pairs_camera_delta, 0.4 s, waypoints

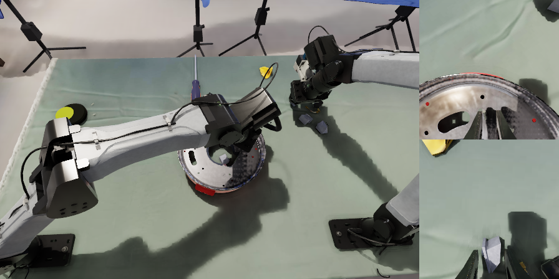R 292 -138 711, -7 11 99, 99 -11 8, 32. L 90 -20 595, 27 -1 96, 84 50 -23, 17. Camera 589, 3 -45 -89

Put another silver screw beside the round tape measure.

R: position x=+0 y=+0 z=+0 rotation rx=+0.1 ry=+0.1 rz=+0.0 grip=+1 | L: position x=-4 y=+1 z=+14 rotation rx=+0.0 ry=-1.1 rz=+1.1 grip=+1
